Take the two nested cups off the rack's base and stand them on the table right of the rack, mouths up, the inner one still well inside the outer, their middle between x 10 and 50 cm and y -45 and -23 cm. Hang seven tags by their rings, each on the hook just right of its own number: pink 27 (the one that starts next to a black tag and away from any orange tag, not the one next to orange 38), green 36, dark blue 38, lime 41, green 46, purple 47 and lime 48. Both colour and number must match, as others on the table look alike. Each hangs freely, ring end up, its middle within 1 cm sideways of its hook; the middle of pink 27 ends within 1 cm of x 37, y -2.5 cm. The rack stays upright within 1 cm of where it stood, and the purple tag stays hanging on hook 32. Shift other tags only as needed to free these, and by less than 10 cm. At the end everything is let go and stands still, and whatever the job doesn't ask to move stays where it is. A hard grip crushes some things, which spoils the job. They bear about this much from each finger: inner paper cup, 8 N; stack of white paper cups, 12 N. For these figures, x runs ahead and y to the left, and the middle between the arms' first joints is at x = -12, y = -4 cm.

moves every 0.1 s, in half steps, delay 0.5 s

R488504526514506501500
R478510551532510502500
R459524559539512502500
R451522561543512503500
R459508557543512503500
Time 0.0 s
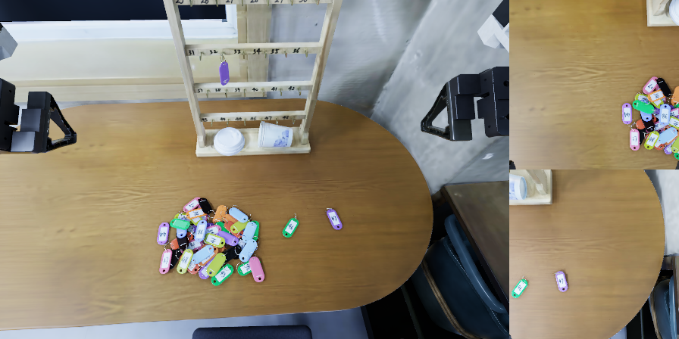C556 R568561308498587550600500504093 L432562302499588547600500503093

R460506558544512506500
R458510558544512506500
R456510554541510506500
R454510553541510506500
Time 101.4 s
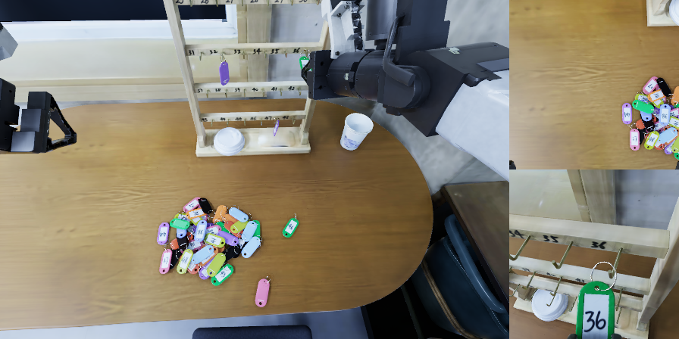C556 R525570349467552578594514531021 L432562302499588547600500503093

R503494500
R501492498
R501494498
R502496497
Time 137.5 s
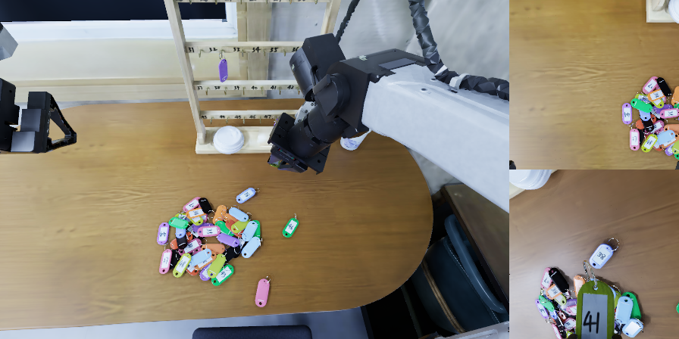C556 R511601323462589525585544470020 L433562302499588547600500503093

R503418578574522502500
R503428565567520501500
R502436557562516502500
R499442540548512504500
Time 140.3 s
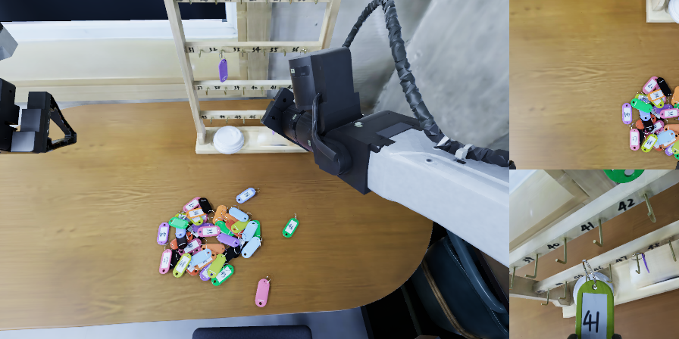C556 R512588343474555580582556488020 L433562302499588547600500503093

R504490521
R505496519
R504500518
R504500524500502500500
R505498526
R504496524
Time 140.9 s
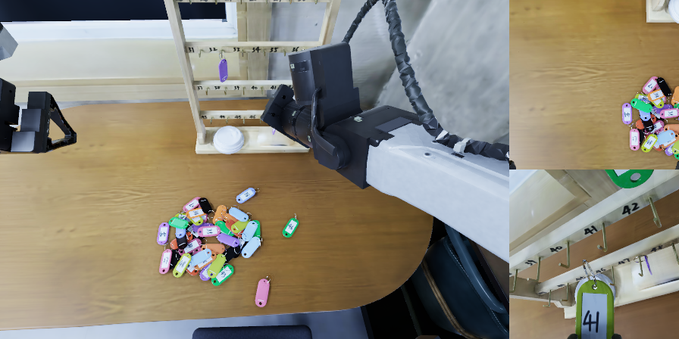C556 R512587345474555579582556488020 L433562302499588547600500503093

R504494518
R503494512
R501494511
R501494511
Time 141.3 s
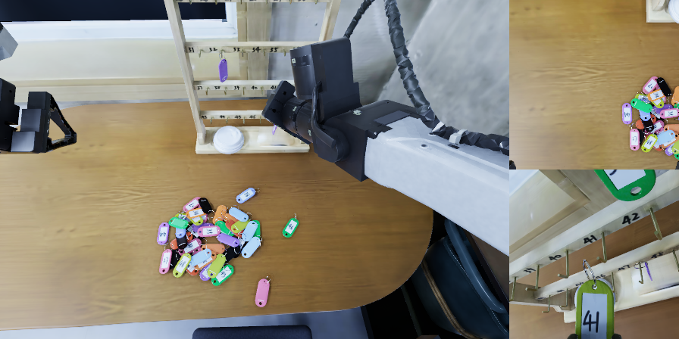C556 R513588347474556579582556488020 L433562302499588547600500503093

R501494511
R501494508
R501496506
R500496503
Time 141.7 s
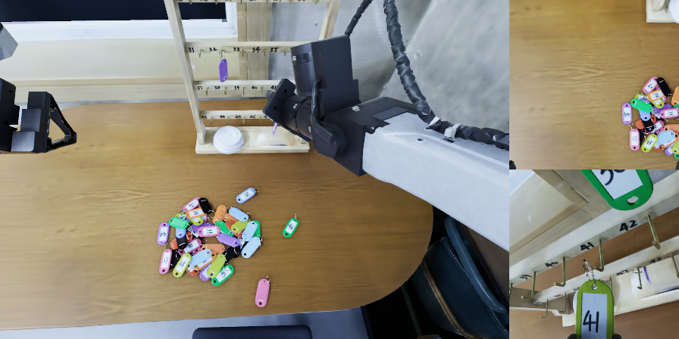C556 R513588348475556579582556487020 L433562302499588547600500503093

hold
hold
hold
hold
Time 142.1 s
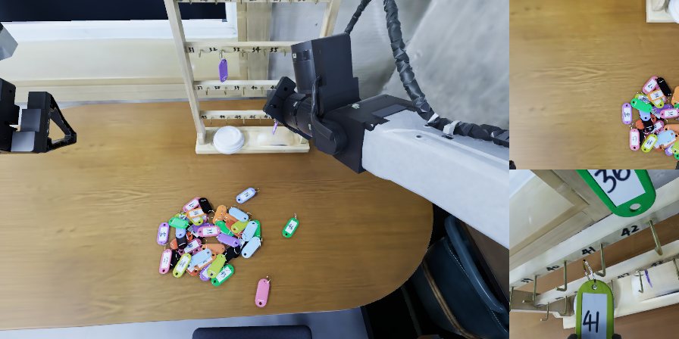C556 R513588349474555579582556487020 L433562302499588547600500503093

hold
R499502502
hold
R500508500503500500500
R500512500
R501520498
R502532494
R505540491494502498500
R505536491492502497500
R505528491494502498500
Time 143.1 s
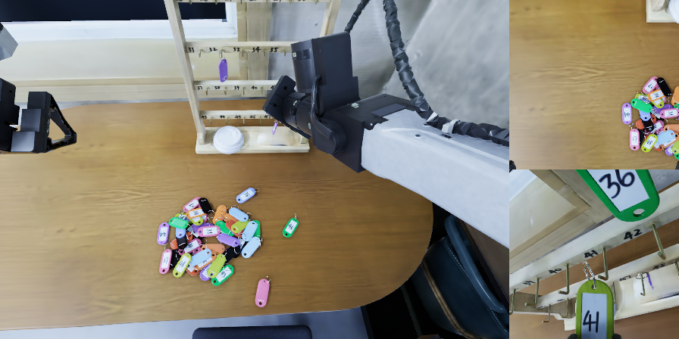C556 R513587350474554580582557489020 L433562302499588547600500503093

R505522491
R505522491
R505522491
R505522491
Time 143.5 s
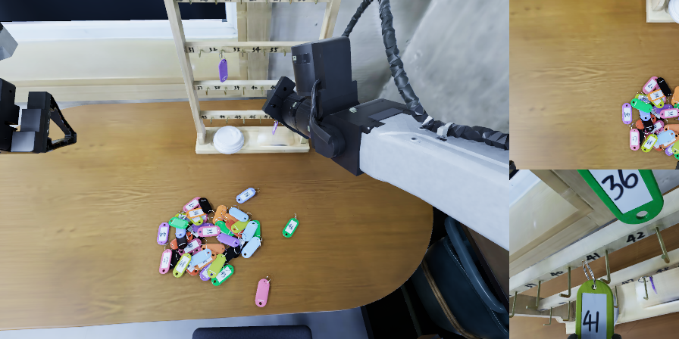C556 R512588350474553581582557489020 L433562302499588547600500503093

R505520491
R502512494
R502504497
hold
hold
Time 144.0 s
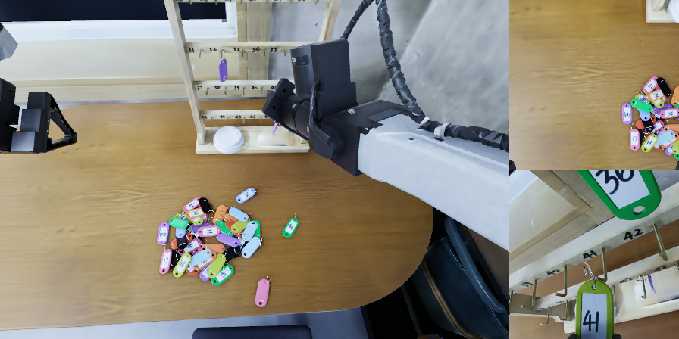C556 R513589349474554580582556488020 L433562302499588547600500503093

hold
hold
hold
hold
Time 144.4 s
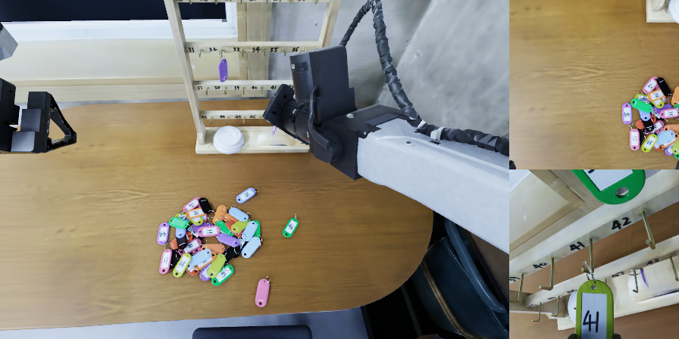C556 R513591349475555579582555487020 L433562302499588547600500503093

hold
R498496499501500498519
R501496498501500498519
R503498480500500500513
R504498462
R512508439494504495500
R513512427490508493500
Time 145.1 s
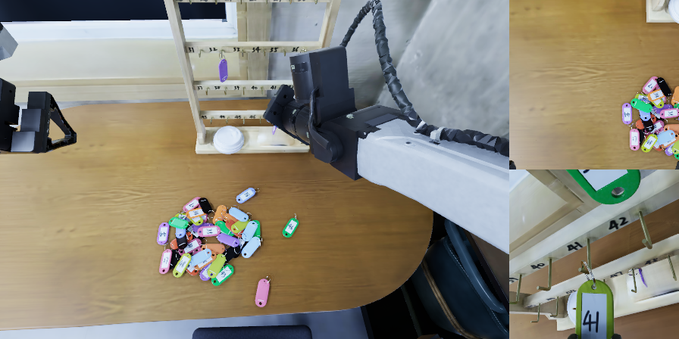C556 R513592349475555579582555487024 L433562302499588547600500503093

R518524418484512488500
R518544415475514483500
R515558415467516480500
R512556429470514480500
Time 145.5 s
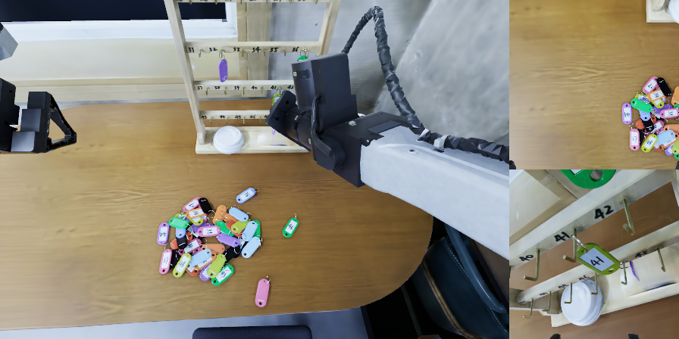C556 R515593344477557579583555485039 L433562302499588547600500503093

R510550437473512482500
R510540447477510484500
R515546438473514482500
R522554426469518478500
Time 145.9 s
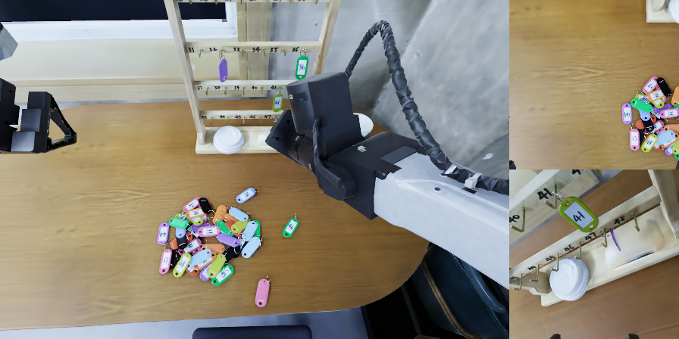C556 R515596333483563576584549478039 L433562302499588547600500503093

R523548434470518480500
R524554430470518477500
R520558425467520474500
R515552431470516477500
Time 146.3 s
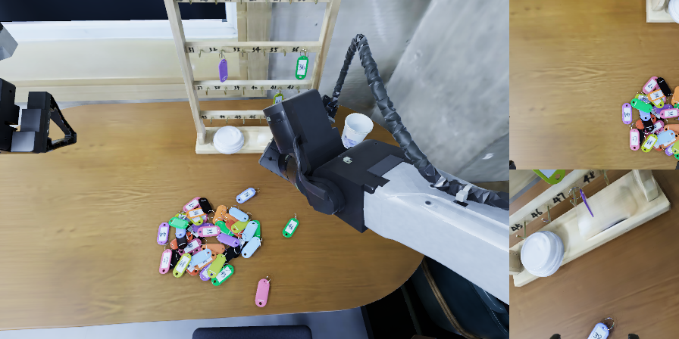C556 R515601326490571570586541470039 L433562302499588547600500503093

R517550429468516476500
R519542436471518478500
R515538438473516479500
R515528451477514480500
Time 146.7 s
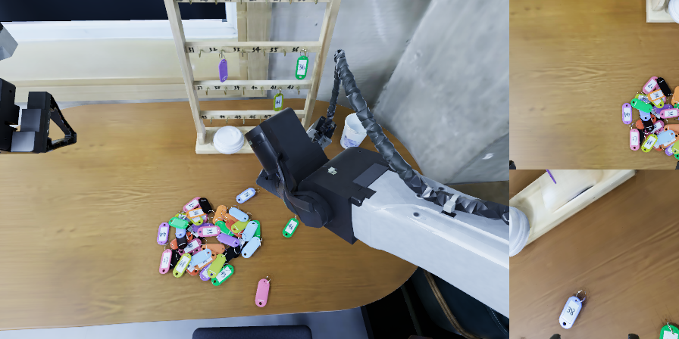C556 R516609315501580560586529459039 L433562302499588547600500503093

R515522458481510483500
R510516465485506483500
R507516468485504483500
R506516469487502485500
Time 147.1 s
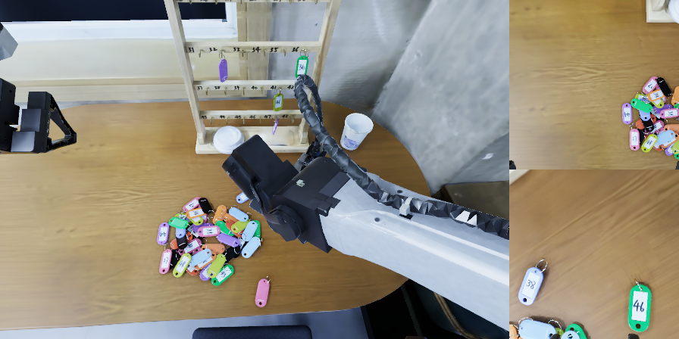C556 R516617305511587548586516451039 L433562302499588547600500503093

R507514475487502485500
R507512475488502486500
R507510475488502486500
R507510475488502486500
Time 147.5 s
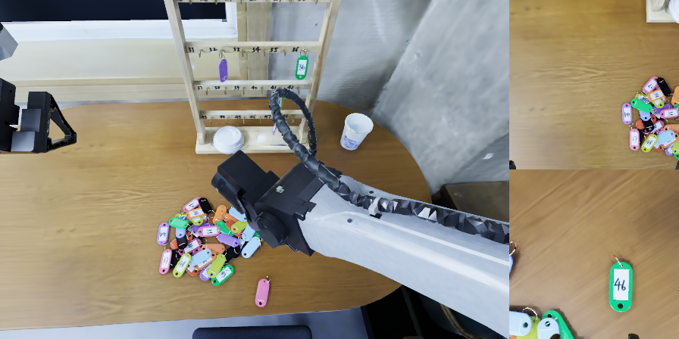C556 R516620300516590541584509447039 L433562302499588547600500503093

R509508479488500486500
R509504482490500487500
R509502485490500490500
R509500485492500491500
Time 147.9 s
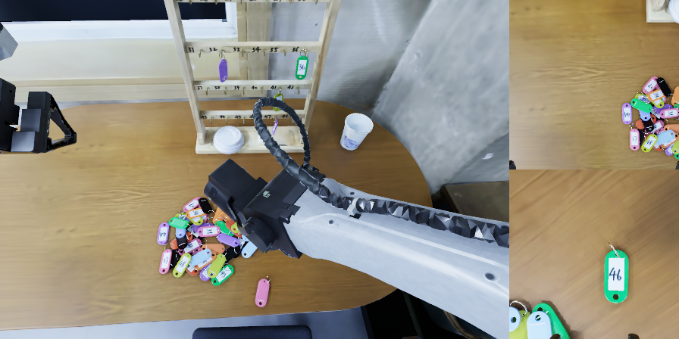C556 R515623298519590539584506446039 L433562302499588547600500503093

R510498487492500491500
R510498487492500491500
R510500487492500491500
R510502487493500492500
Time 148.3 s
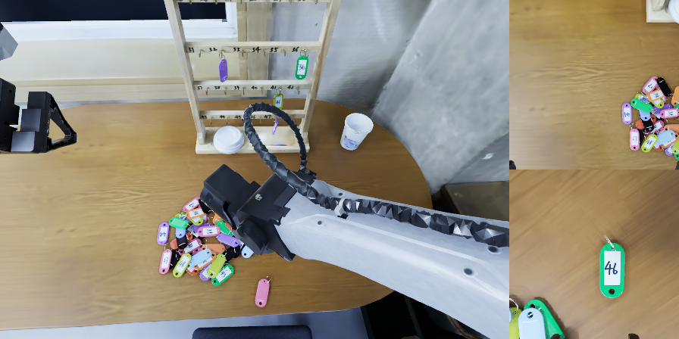C556 R515624297520591537584504446039 L433562302499588547600500503093

R507502490496500495500
R504502495
hold
hold
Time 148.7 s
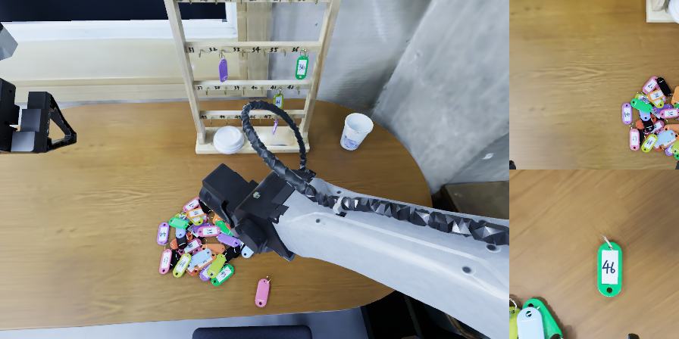C556 R515623297522591536584502445039 L433562302499588547600500503093

hold
R505524516499500504500
R511542529500500507500
R514556534498500509500
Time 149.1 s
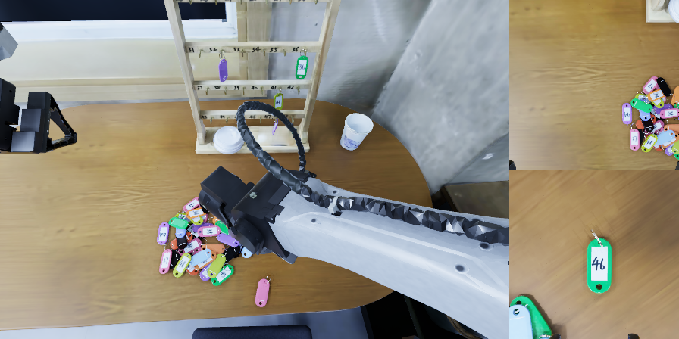C556 R516624296524591534584498445039 L433562302499588547600500503093

R516556532497498508500
R506546528498496509500
R500530520501494508500
R503526510499496504500
R509524502
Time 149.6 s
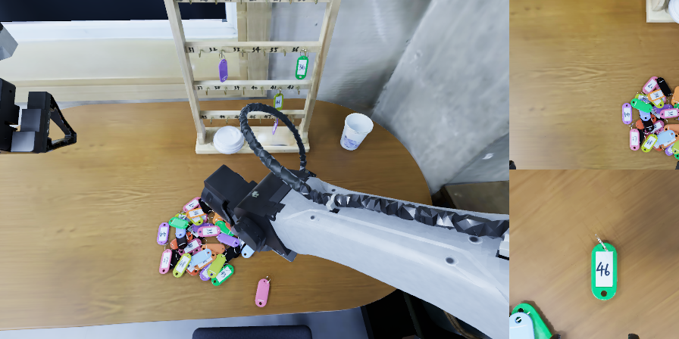C556 R517626298523591534583500444039 L433562302499588547600500503093

R514526498497500498500
R518526496
R515526497
R515526497497500498500
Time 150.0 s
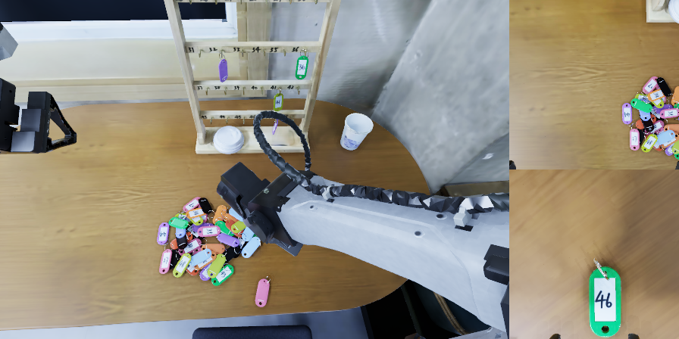C556 R519632301521592533583501444039 L433562302499588547600500503093

R514526498
R511522499
R511516499
R510510500
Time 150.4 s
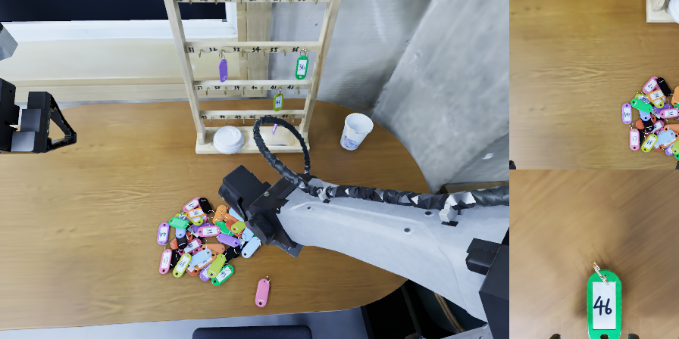C556 R520635301522592532583500444039 L433562302499588547600500503093

R509510502
R510510500
R508508499
R507508498
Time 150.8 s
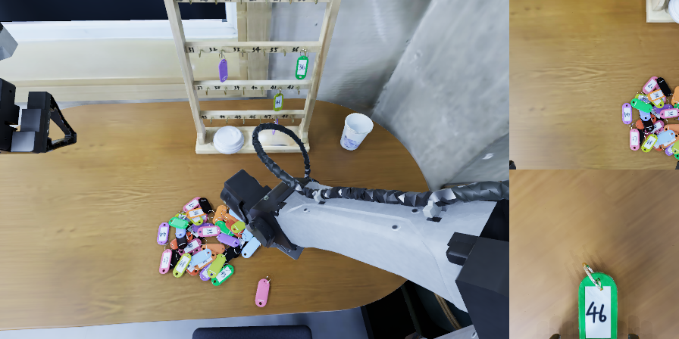C556 R520637300523592531583499444039 L433562302499588547600500503093

R506508495
R506508495
R508506493
R508506493
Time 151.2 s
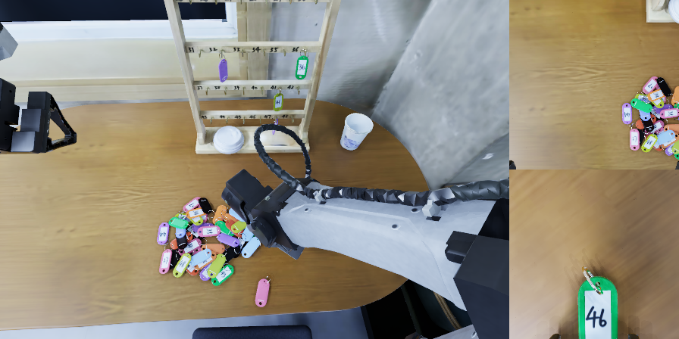C556 R521637301522592532583500444039 L433562302499588547600500503093

R508508493
R508508493
R508506493
R508506493496502499495
R508508493496502499495
R506506492496500499492
R503506492496500499492
R503508492496500499492
R503506492496500499492
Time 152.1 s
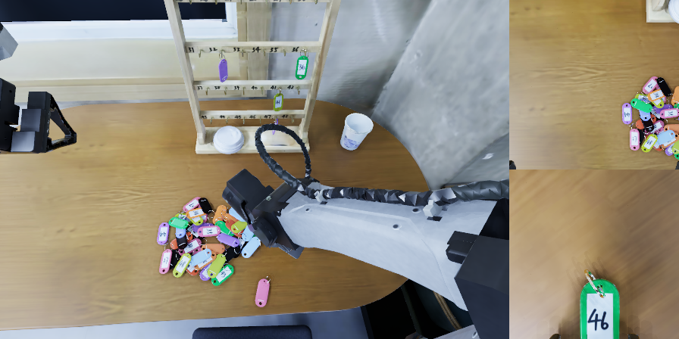C556 R521638301522592532583500444038 L433562302499588547600500503093

R502506491496500499492
R502506491496500499492
R502506491496500499492
R502506491496500499492
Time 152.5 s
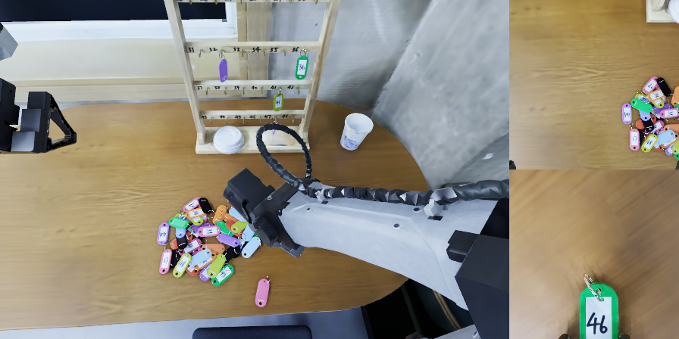C556 R521638301522592533583500444028 L433562302499588547600500503093

R502506491496500499495
R502506491496500499506
R500506493
R502506491
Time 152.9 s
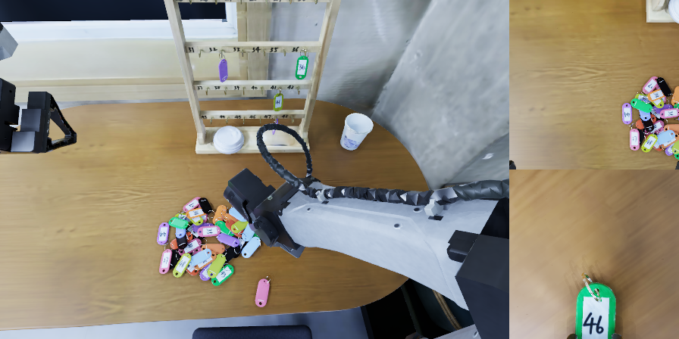C556 R521637301522592533583500444021 L433562302499588547600500503093

R500506493
R500506493
R503506492
R502506494
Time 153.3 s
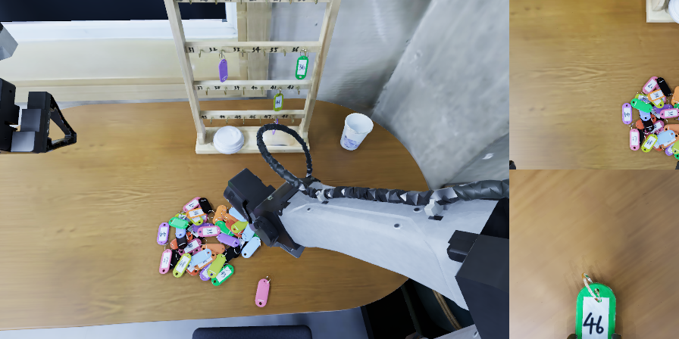C556 R521637301522592533583500444021 L433562302499588547600500503093

R502506494
R502506494
R502506494
R502506494
R502506494
R502506494
R502506494
R507480488494498495500
R512454481490498493500
R512438501496488482500
R504424531506478476500
R493418568516468472500
R493422588523464467500
R498430597521462460500
R503432604520462457500
R503426611520462457500
R500420614523462460500
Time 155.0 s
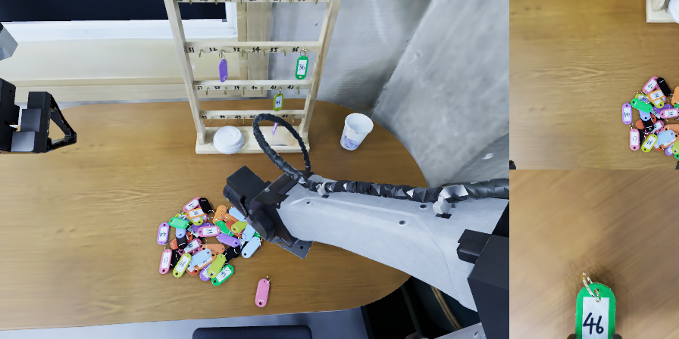C556 R523632301528592528586489450021 L433562302499588547600500503093

R498428592523470467500
R497430586523470467500
R493430588526470467500
R489428593528466464500
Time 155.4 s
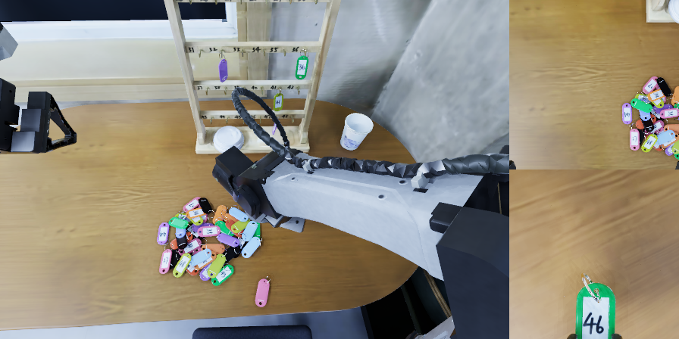C556 R522628312537585537591475466021 L433562302499588547600500503093

R486426593531466463500
R481426584532464462500
R476426580532464462500
R474426573532464462500
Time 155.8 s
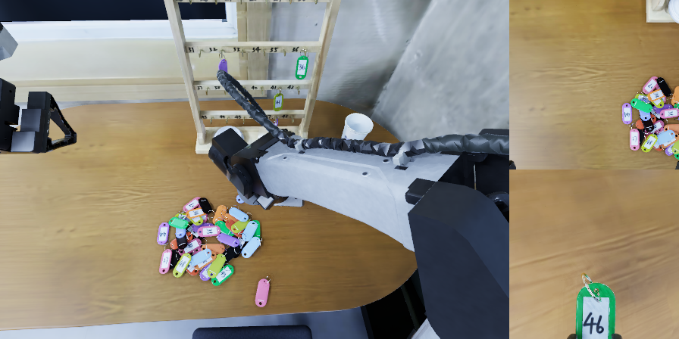C556 R523623322543578545590461481021 L433562302499588547600500503093

R476428567532464462500
R480434558529464459500
R477432556529466462500
R471422554531466463500
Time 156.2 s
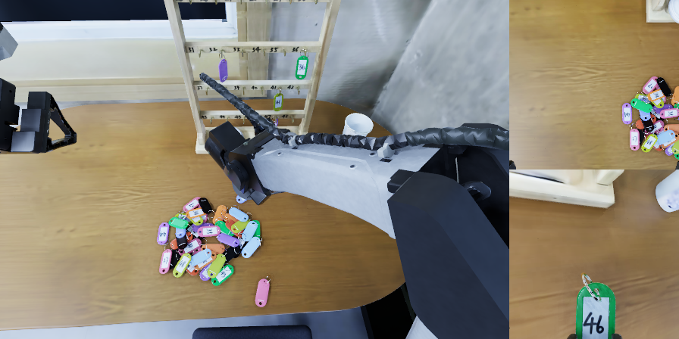C556 R522620330546568557584447496021 L433562302499588547600500503093

R467414553534468466500
R467410550535468464500
R463406548535470464500
R460398545537472465500
